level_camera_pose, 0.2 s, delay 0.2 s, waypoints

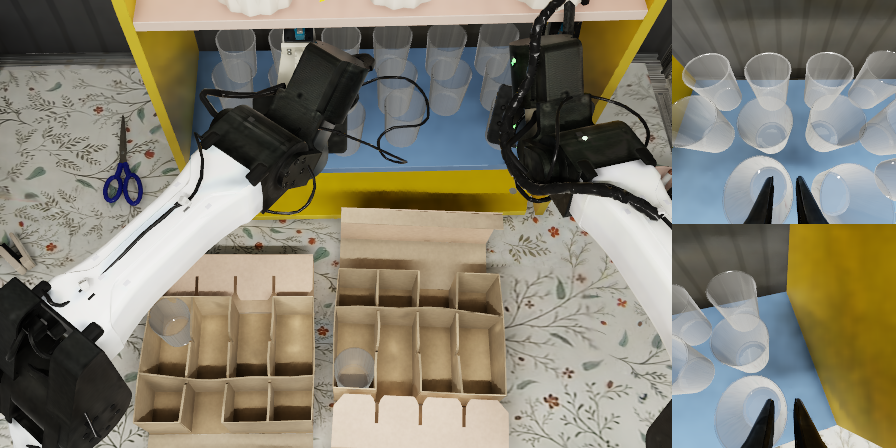R 241 643 492, 20 64 74, 97 -2 -25, 14. L -40 646 493, -3 64 77, 100 2 2, 15. Camera 869, 0 89 46, 100 0 0
R560661373520564574597498475014 L490662373497564577600502502015

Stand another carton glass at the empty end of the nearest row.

R555656355520562576597499475014 L489656353507561579600500492014
